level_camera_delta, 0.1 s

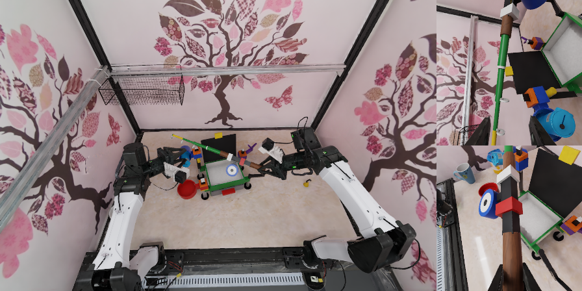R 164 604 392, -76 62 19, 35 14 93, 20. L -142 574 430, 73 27 63, -10 95 -30, 41. Camera 888, -1 77 64, 100 1 0

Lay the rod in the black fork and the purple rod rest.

R531492479502505491480 L475499497485495491501
